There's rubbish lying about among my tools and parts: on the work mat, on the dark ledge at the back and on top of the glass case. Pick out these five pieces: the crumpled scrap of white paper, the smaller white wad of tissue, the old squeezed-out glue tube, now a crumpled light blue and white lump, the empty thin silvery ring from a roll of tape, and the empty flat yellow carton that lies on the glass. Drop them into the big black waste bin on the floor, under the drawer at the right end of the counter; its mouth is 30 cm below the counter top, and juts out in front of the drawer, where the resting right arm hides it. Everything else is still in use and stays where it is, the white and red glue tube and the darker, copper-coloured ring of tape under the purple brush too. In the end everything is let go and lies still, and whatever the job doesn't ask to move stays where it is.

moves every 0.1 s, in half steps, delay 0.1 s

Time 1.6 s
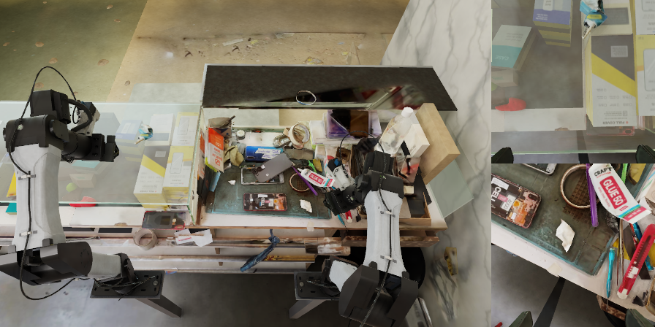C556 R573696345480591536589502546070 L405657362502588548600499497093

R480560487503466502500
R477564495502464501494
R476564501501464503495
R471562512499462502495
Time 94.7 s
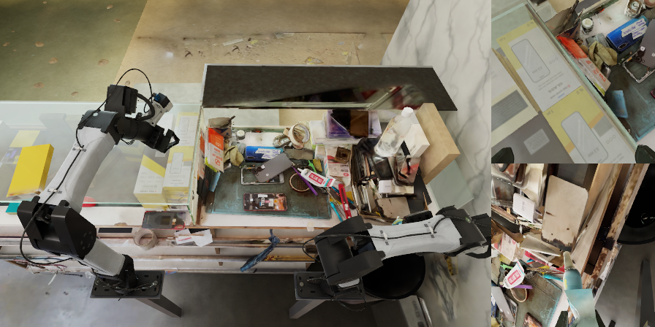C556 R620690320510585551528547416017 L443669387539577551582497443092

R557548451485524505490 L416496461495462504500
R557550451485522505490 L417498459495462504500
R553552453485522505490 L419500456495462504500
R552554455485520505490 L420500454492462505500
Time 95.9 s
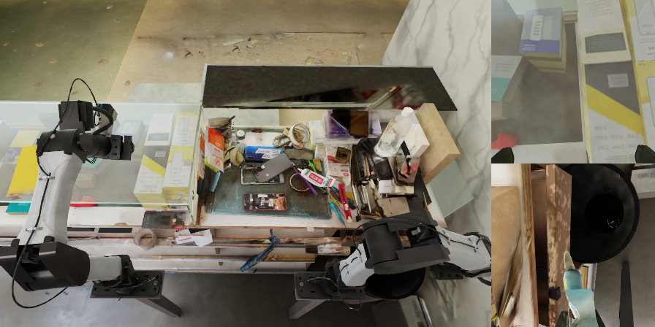C556 R644715307515592536504536407017 L408667374500581559600503495092

R526578478492510509490 L487508475496490500500
R522580481492508509490 L492508476496494500500
R517582485492508512490 L493508477496494500500
R513582487492506512490 L493506477
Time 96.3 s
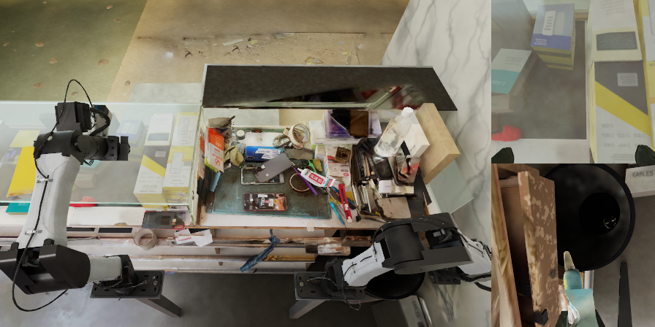C556 R649726306514593534501534406017 L407667373497581559600504500092

R508582491492504512490 L493506477
R506582494494502510490 L495506478
R502584497494502510490 L494506480
R496584502495500511490 L495506478
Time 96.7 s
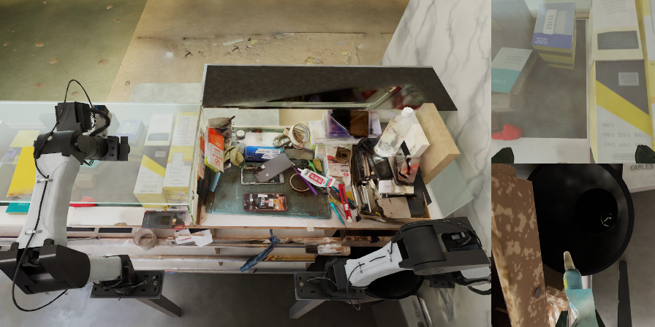C556 R651738305510594532498533406017 L406667373497581558600504500092

R491584506494500513490 L495506478
R490584508494498513490 L495506478
R487580509495498511490 L495506478
R487570506495498508490 L494506480
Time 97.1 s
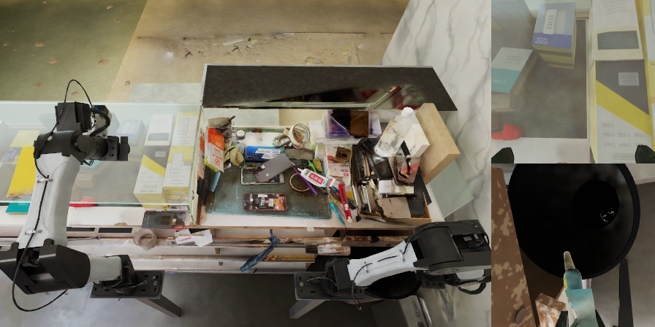C556 R650751307505595532498532405017 L406668373497581558600504500092

R488558504496498507490 L495502482
R490540501496500507490 L498500489
R490536501496500507490 L498502492
R493534500495500504490 L498502492
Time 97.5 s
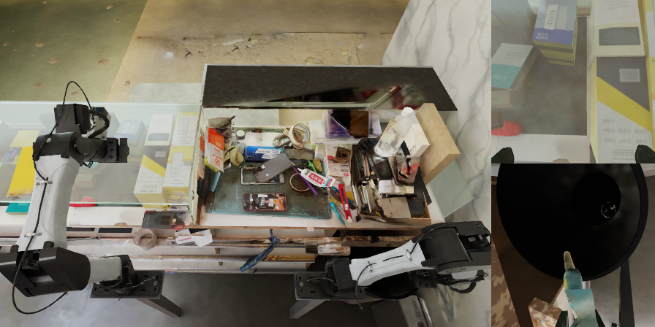C556 R649758309502595532498532405017 L406668371496582558600504501092

R493536500 L498502492
R491534499495500504490 L498502492
R487534499496500507490 L498502492
R488532500496500507490 L497502493
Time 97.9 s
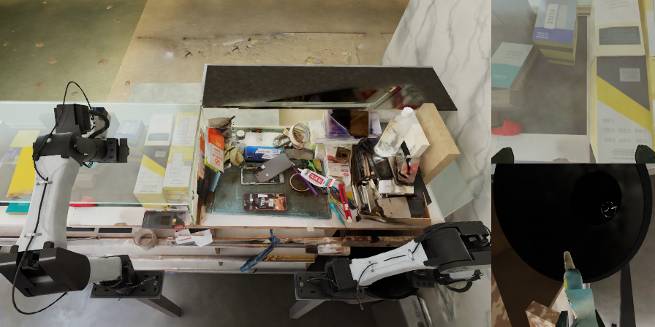C556 R649761310501595532498532405017 L406668371496582557600504501092

R491532499495498504490 L498500496
R494526498
R495522497496500502540
R494518494496500502540
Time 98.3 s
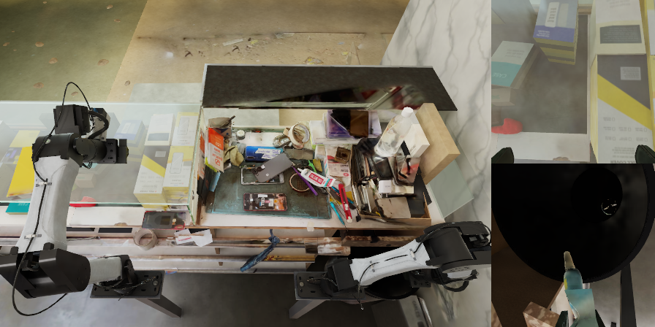C556 R648763310500595532499532405024 L406668370496582557600504502092

R494518494496500502528
R494518494496500502505
R494518494
R494518494
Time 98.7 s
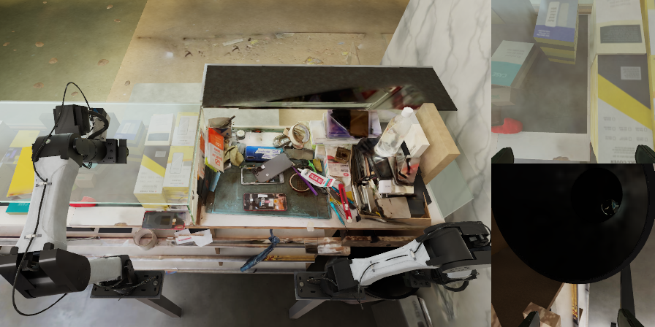C556 R648763310500595532499532405059 L406668370496582557600504502092

R494518494
R494516494
R494516494
R496512495
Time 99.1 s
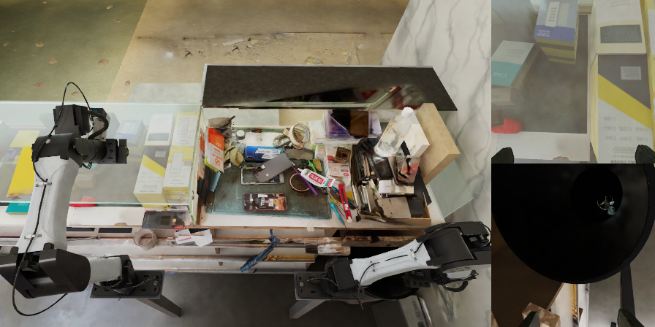C556 R648764310499595532499532405059 L406668370496582557600504502092

R496510495
R496510495
R496510495
R497510493
R497510493
R498510496
R498508496
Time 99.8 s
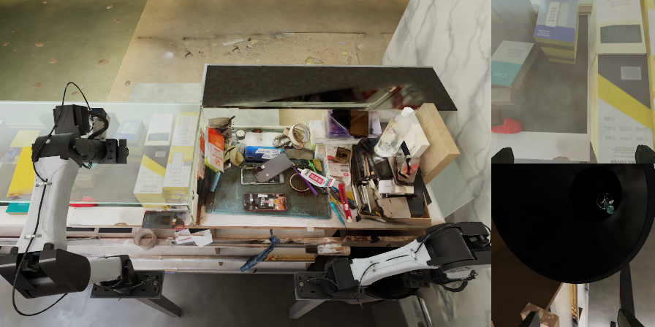C556 R647764310499595531498531405059 L406668370496582557600504502092

R498508496
R499506497
R498506496
R499506497
R498506496
R498506496
R498506496
R498506496
R498506496
R499506497
R498504499
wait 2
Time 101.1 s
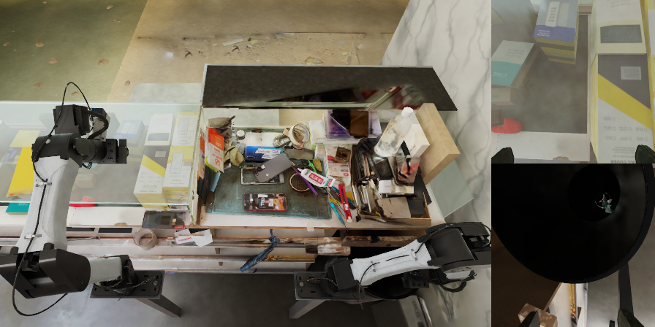C556 R647765310499595530498530405059 L406668370496582557600504502092

hold
L484508499
L468514501501498503500
L451520502500498504500
L448520507500502507500
L442520508500502507500
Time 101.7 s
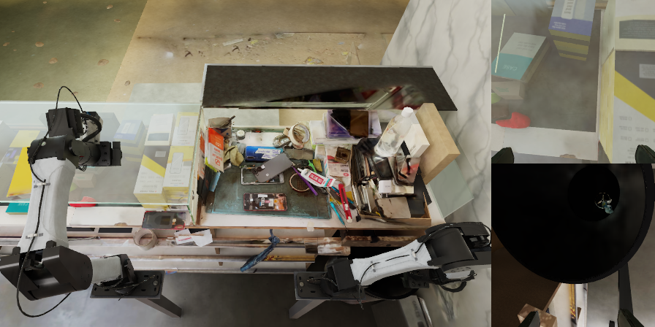C556 R647765310499595530498530405059 L399671369492583556600505507092

L442522508500504507500
L440524509500506507500
L440526512498506506500
L440526512497506508500
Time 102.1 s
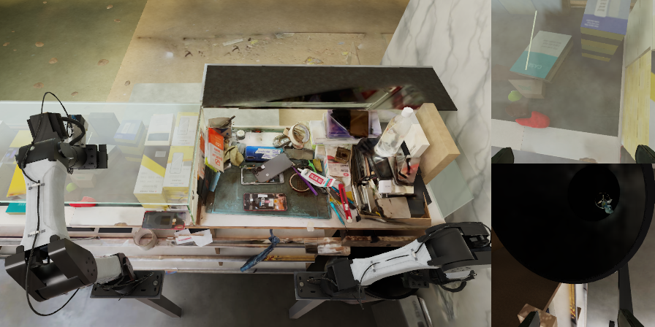C556 R647765310499595530498530405059 L387673368486582556599509511092

L439524511498506506500
L438522508498506506500
L436520507498506506500
L438516508500508507500
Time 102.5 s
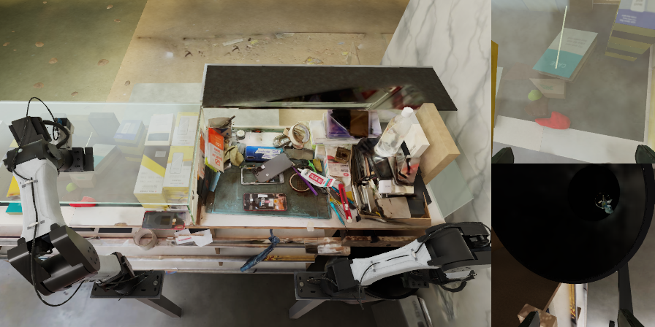C556 R647765310499595530498530405059 L376675368481581555598513514092

L436514507500508507500
L436510507502506508500
L435506506502506508500
L434500508504506509500
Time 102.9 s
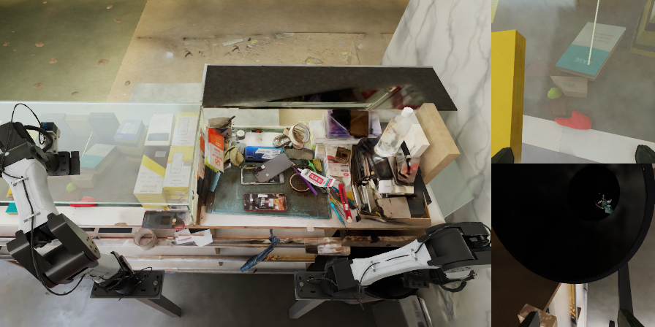C556 R647765310499595530498530405059 L364678366477581554597517516092

L432496506504506509500
L434488510507508512500
L440482512507508512500
L451480514507508512500
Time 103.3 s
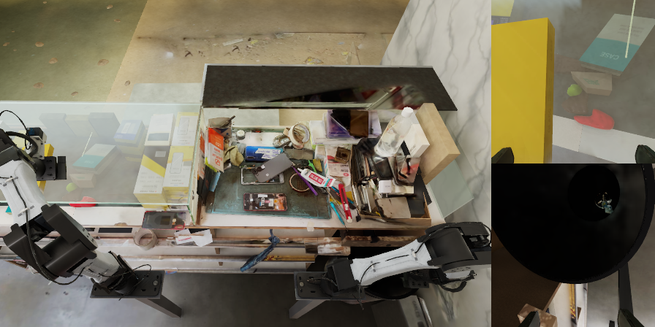C556 R647765310499595530498530405059 L354680363473581553596521518092

L466482516506508509500
L470484517506508509500
L470482517507508507500
L469482518506506506500
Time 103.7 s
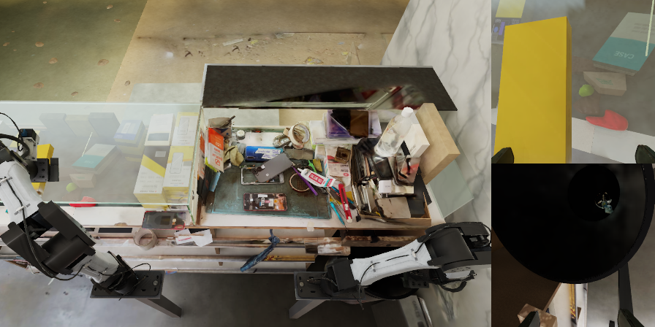C556 R647765310499595530498530405059 L349679362471580553596523518092

L470482517506506506500
L472484518506506506500
L473484516507506507500
L472484518507506507500
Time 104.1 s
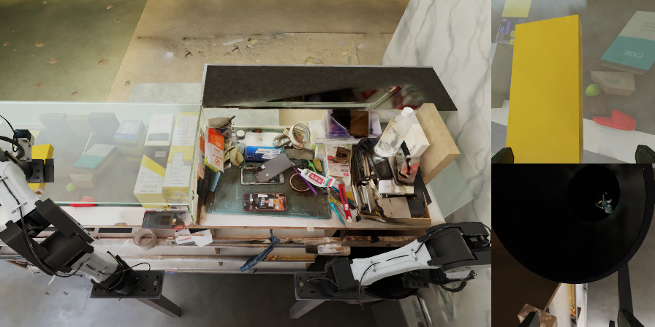C556 R647765310499595530498530405059 L346679361469579553595525518092

L477484518506506506500
L483486520505506503500
L487484520507506504500
L490484520507506504500
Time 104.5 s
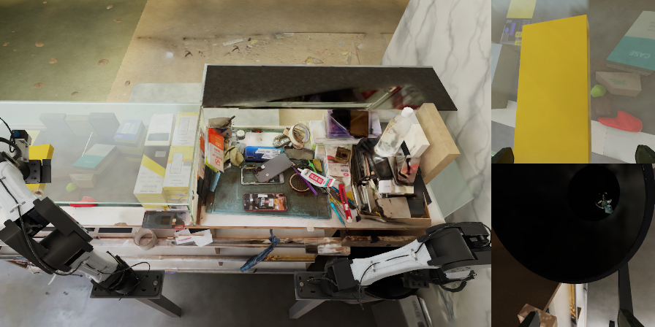C556 R647765310499595530498530405059 L344679361468579553595526518092

L490486520505506503500
L490486520505506503500
L490486520505506503500
L490486520505506503500
L490486520505506503500
L490486520505506503500
L493490515505504503500
L495492511
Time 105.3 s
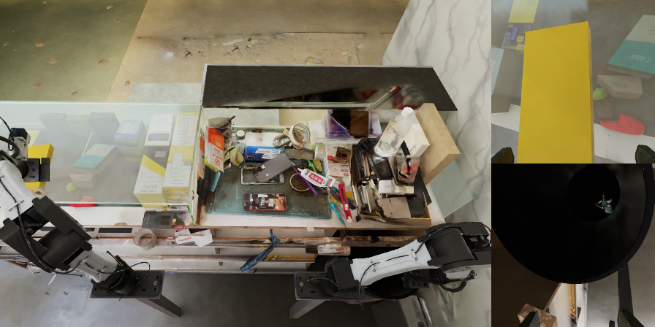C556 R647765310499595530498530405059 L343678362468578554595526517092

L498496506
L500496504
L498496503
L498496503
L498496503
L498496503
L498496503
L498498503
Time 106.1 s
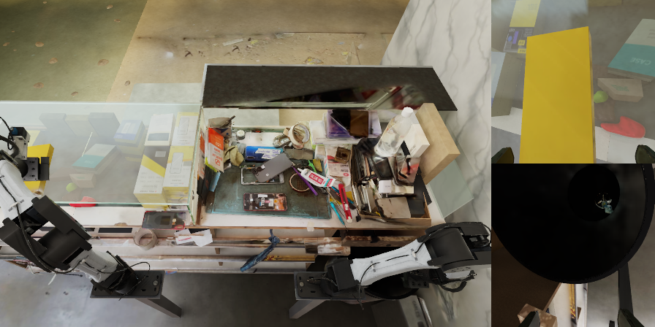C556 R647765310499595530498530405059 L343678363468577555595527517092

hold
hold
hold
L494512506
L486524510
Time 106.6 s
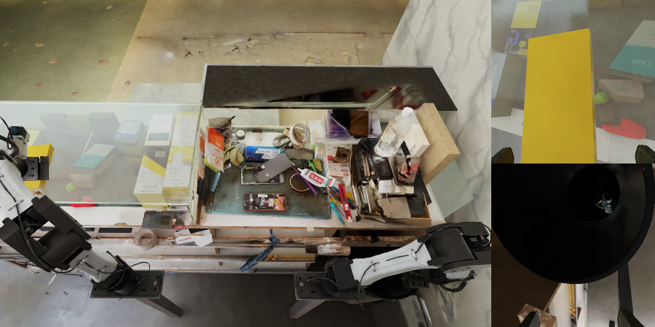C556 R647765310499595530498530405059 L342677363468576556595527517092

L483536513
L485548509496502495500
L484554506494502494500
L485556505494502494500
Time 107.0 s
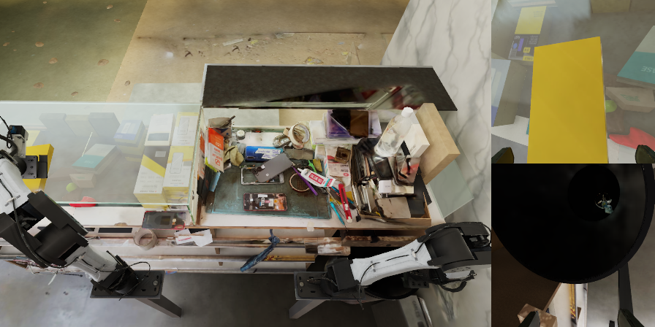C556 R647765310499595530498530405059 L338680367467575557594529517092

L488550500496502495500
L490542496496500495500
L493538493495500492500
L492536495495500492500
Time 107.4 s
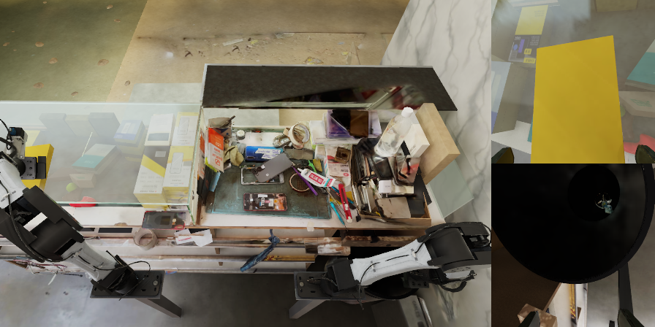C556 R647765310499595530498530405059 L334683368467575558594529516092

L489530495494500494500
L485520498
L487514499500500493500
L489512498501500487500
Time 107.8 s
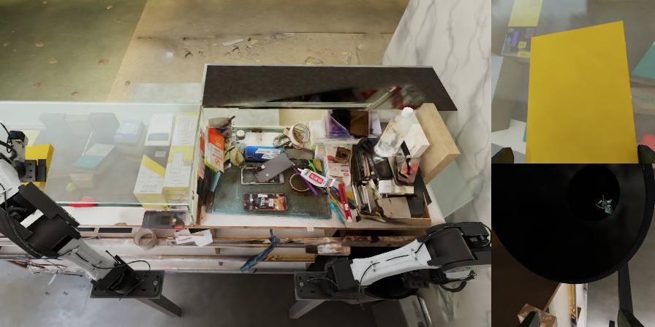C556 R647765310499595530498530405059 L332688368469577556595527516092

L492516497503500481500
L497520498502500478500
L499522497503500476500
L499522497504500474500
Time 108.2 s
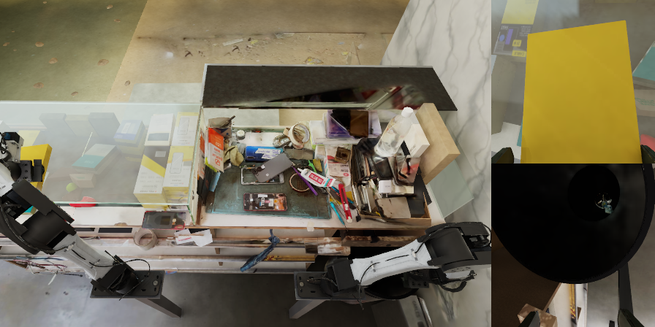C556 R647765310499595530498530405059 L330689368476578558597519516092

L501522498504498474500
L501522498504498474500
L504516498503498481500
L504510498501498487500
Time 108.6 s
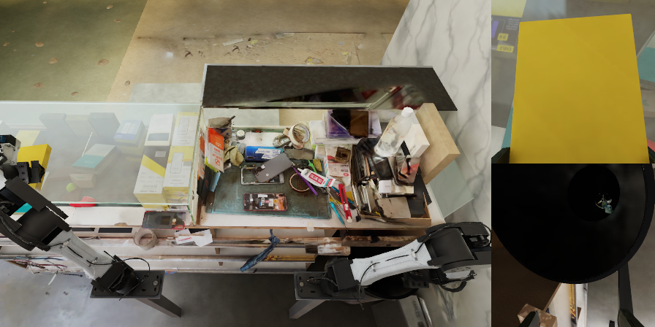C556 R647765310499595530498530405059 L329692368485579559598508515092

L506504499501498491478
L507504497500498493478
L507506497500498493484
L505504496500498493485
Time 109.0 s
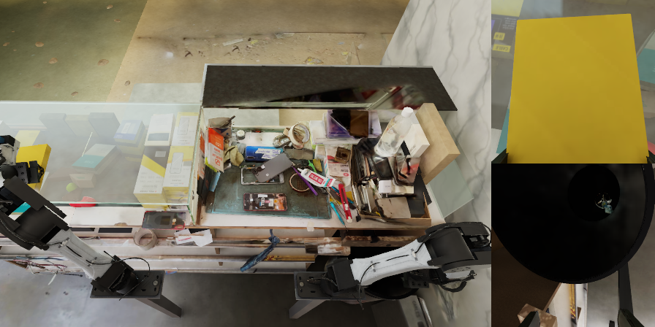C556 R647765310499595530498530405059 L329693369486579560599506515087

L507504497500498493485
L505504496500498493490
L510494495502498497490
L515482491503498499490
L521464485507498504490
L529444481510498511490
L537422476514498519490
L542408475518498523490
L535436479512498515490
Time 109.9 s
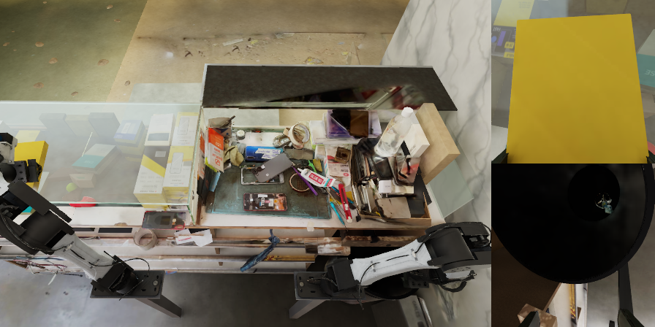C556 R647765310499595530498530405059 L332685367481575564598512516087

L526470486507498504490
L516500489
L515508491
L514506492
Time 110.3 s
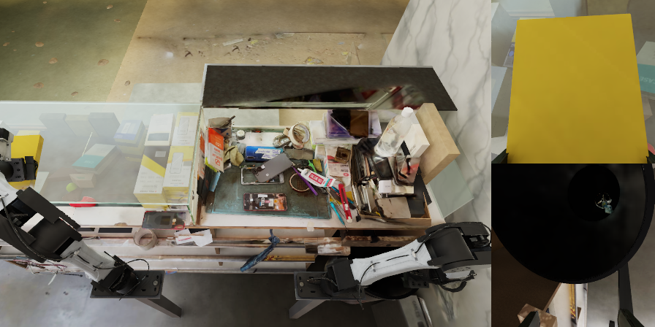C556 R647765310499595530498530405059 L334678366476571566597517516087

L514504492
L514504492
L514504492
L514504492
L514504492
L512498493
L508492495
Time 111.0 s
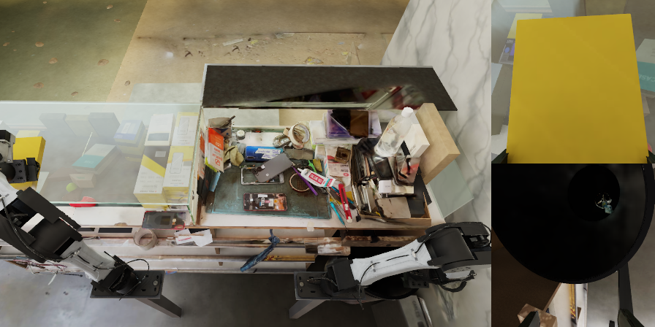C556 R647765310499595530498530405059 L335680365477572566597515517087

L504492498
L504496498
L502498497
L502498497
L502496497
L502496497
L502496497
L502498497
L502496497
L503498499
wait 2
R501490498 L511494505502504501490
R502480497 L520490513502506501490
R502462494498500499500 L538482526505512503490
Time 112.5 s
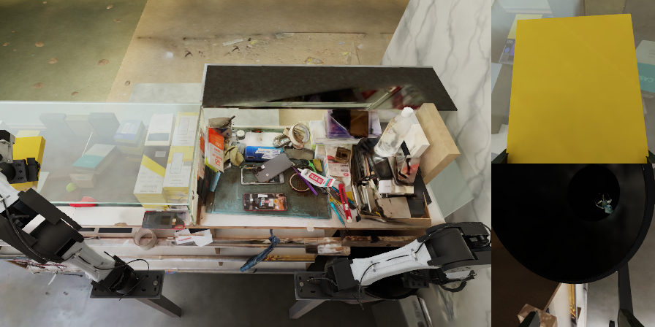C556 R647765310498595530498530405059 L335679365477571567597515517087

R507444493 L550478537507516504490
R514418492496500491500 L565476546507522504490
R516402494498500489500 L570478547507524504490
R509396496499498487500 L566484542507524504490
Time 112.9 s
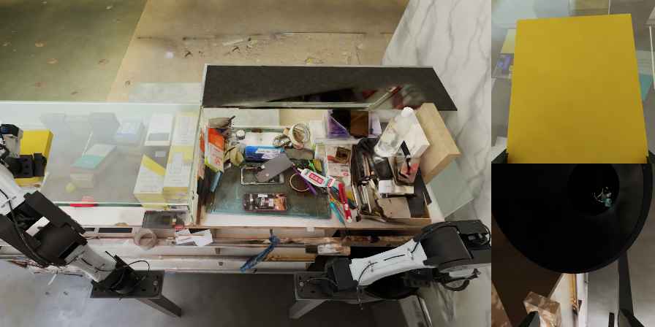C556 R645758309496595530497529404059 L342676369480568570598517511087

R504396500499498487500 L561486539506522502490
R502412501499498490500 L552490533503520502490
R494414506499496490500 L552490530503518502490
R488412511501494491500 L556492528503520502490
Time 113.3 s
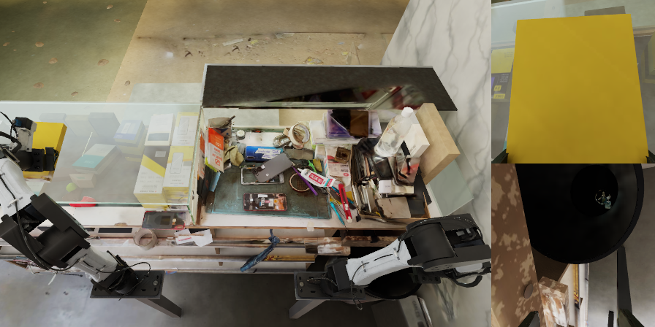C556 R644744309498596529498529404059 L350673375487566574598518502087

R490410515502494489500 L554490527505520503490
R488408519503494488505 L554492527505520503490
R484410525505492489505 L557492527503520502490
R485410528506492487500 L555494525503520502490
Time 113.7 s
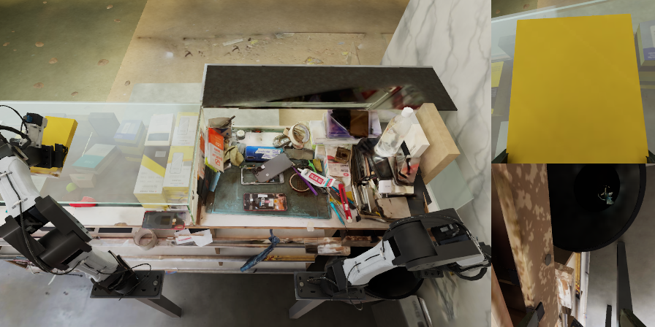C556 R639732311498596529502529404063 L357672378493564576598518494087

R483410534509492486500 L558494525503522502490
R480410539513492487500 L559496523503522502490
R480412539515492488500 L557496522503522502490
R477414544516492489500 L558496520503522502490
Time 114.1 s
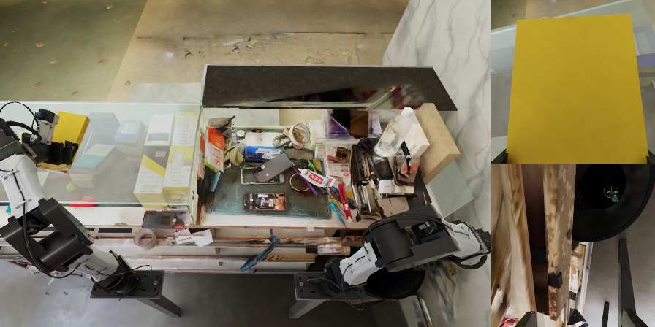C556 R633721316498595531508531405064 L365671381500563578597518486087

R472414548516490489500 L561494520503522502490
R472416548516490489500 L559496519503522502490
R471418550519490488500 L562496518503524502490
R465418551520490491500 L564498519503524502490
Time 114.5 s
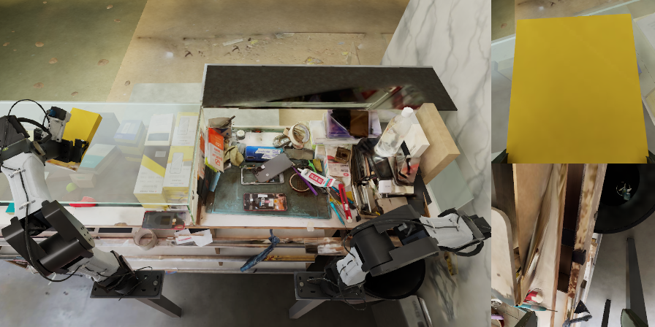C556 R627712322498593536515536408064 L373670384507562578596518478087

R468426546519492493500 L559498516503522502490
R464426548520490491500 L566498516503524502490
R459426550520488494500 L571498515503526502490
R468438539518492495500 L558498513502522501490
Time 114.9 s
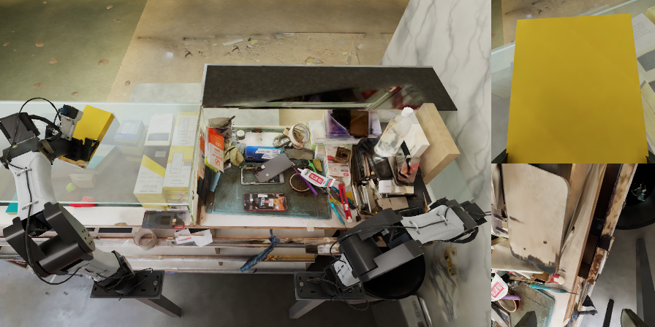C556 R619704328496591541521541411064 L382670386515561578593518468087

R472440537518492495505 L560500510503524499490
R465442537518492495505 L567500510503526499490
R458438540519488496500 L585502509503530499490
R455436540521488497500 L590502507503532499490
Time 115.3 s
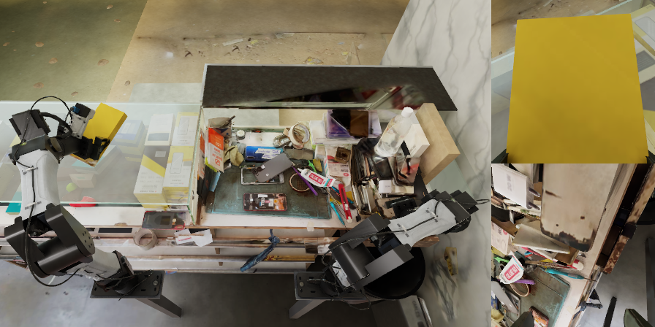C556 R613698333493589545526546415068 L391669388524559577589517459087

R454438539522488500500 L588502504503532499490
R452440538522488500500 L586502503501532498490
R450438537522488500500 L587502498501532498490
R449438536521486501500 L588504496499532497490
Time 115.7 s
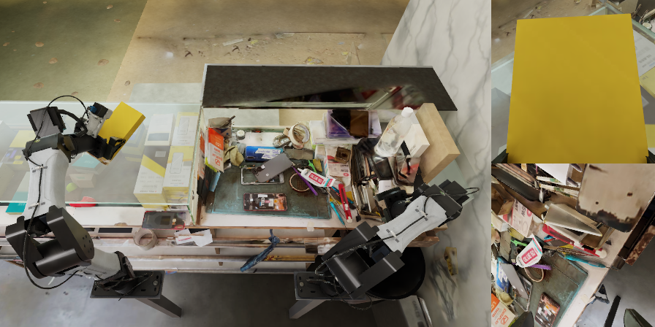C556 R605693338488585551532552421068 L403669389536558573583517446087

R448440533519486503500 L589506490499532497490
R446442532521486504500 L589508488499532497490
R445442531521486504500 L588508485498532496490
R441440529521484504500 L586508484498532496490
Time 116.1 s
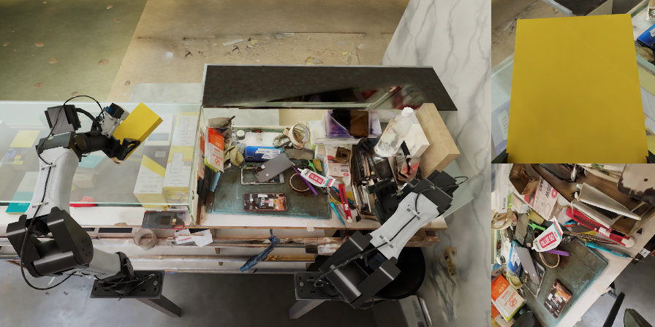C556 R596688343482582555538557427068 L416669388547557567574516435087

R441440526520484506500 L586508481498532496490
R440442524522484507500 L585510478498532496490
R438444522521484508505 L584510475498532496490
R437442521521484508505 L585510474496532495490
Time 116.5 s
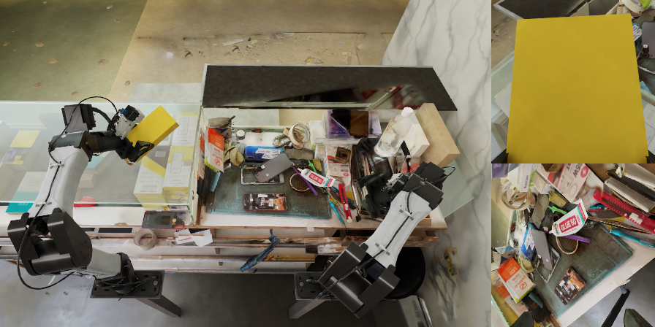C556 R587683347473577558542563435070 L428670386558556559564514424087

R436442519521482508500 L585510471496534495490
R437442517521482508500 L583512470496534495490
R435442516520482510500 L581512469496532495490
R435442513520482510500 L583514467493532496490
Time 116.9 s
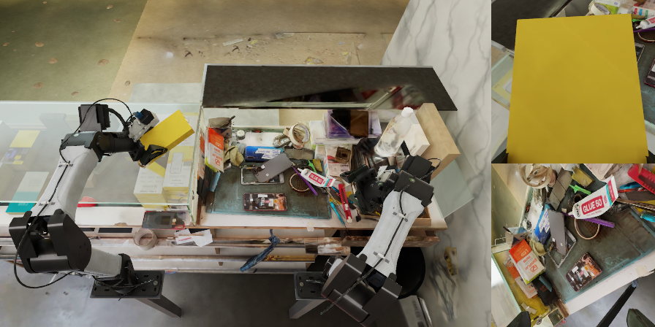C556 R577679349464572558545569443073 L440669383568554550552513415087

R436442511520480510500 L582518464492532495490
R436442511521480511500 L579518465492532495490
R435442509520480513500 L577518464492532495490
R433444505517480513500 L577522461490532496490
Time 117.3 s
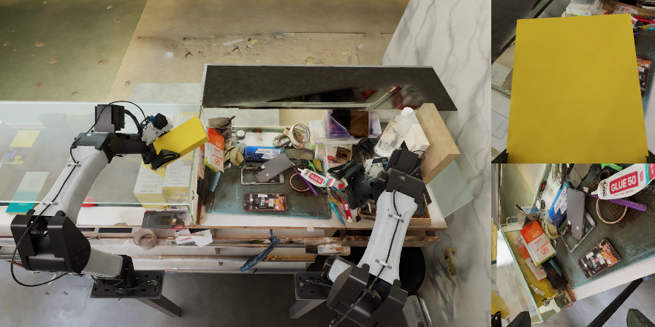C556 R567675351453567557547574452073 L452669377576553539539511409087

R432444502517480513500 L577524461489532498490
R433444500517478513500 L575524460488532497490
R433444498516478515505 L575522460488530497490
R432444495515478517505 L573518459490530496490
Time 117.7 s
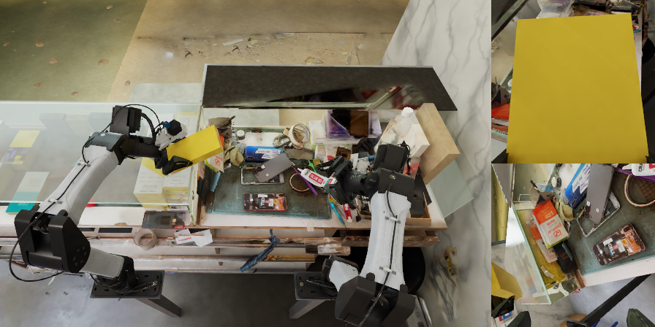C556 R557671351442562553548579461074 L463670371581552525525508404087

R432446492514478516500 L573514459490530496490
R431446489513478517500 L572514458490530496490
R432448488511478516500 L572512458489530498490
R432450483511478516500 L572506458489528498490
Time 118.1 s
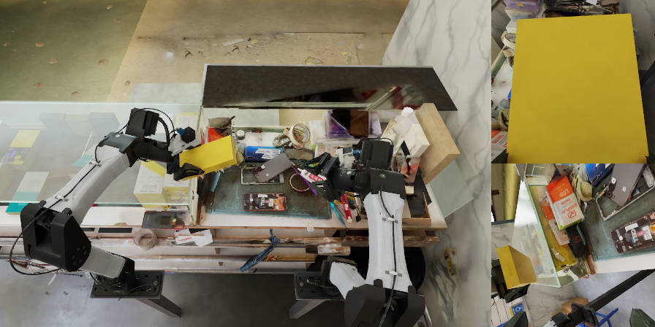C556 R546668351432556547547583469077 L474672364585551512511504401087

R434454481509478515500 L573500459492526497490
R433456479506478516500 L572494461493526496490
R433464479504478517500 L574490462492524497490
R435468480502478515500 L575490465492522497490
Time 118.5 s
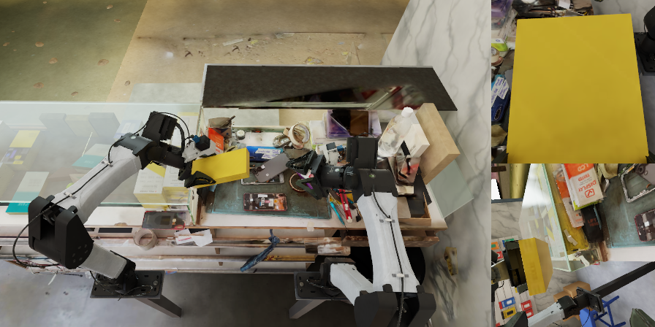C556 R535664349423550539545586478077 L484672357586551498498500400087

R457476482500486512500 L554492478494516498490
R462484485498488511505 L550492482494512498490
R463488488499490509505 L550490484496510500490
R459492486499488509500 L554490482496512500490
